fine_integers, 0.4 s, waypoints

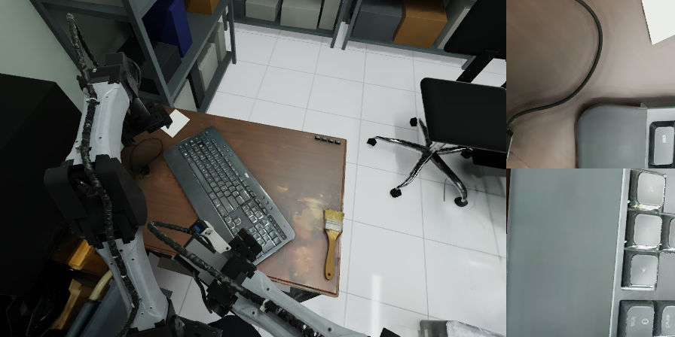R 212 149 50, 48 13 -87, 77 -54 34, 93. L 442 455 123, 21 11 -97, 75 -66 9, 93. Camera 88 64 705, 48 13 -87, 26 -97 0
21191,14873,5009,25428,14350,7582,9320,44249,45519,12256,-28246,-12904,-3781,9320

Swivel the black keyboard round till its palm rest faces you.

21934,15580,3836,25103,14249,8531,9320,44149,46694,11750,-27936,-12769,-3644,9231
